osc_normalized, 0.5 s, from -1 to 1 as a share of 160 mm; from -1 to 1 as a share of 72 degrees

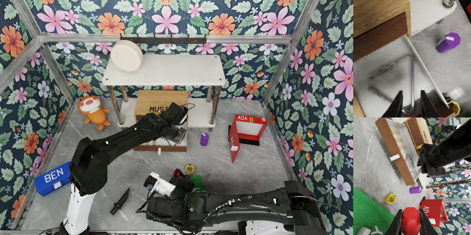R 181 -49 199, 91 9 -41, 41 -41 81, 23. L 402 -56 136, 46 -29 -84, -53 -85 0, 26. Camera -130 -44 883, 64 -1 -76, 0 -100 1

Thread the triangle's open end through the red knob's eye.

[0.000, 0.000, 0.000, 0.000, 0.000, 0.000, 0.73, 0.027, -0.020, -0.083, 0.004, 0.006, -0.004, 0.45]
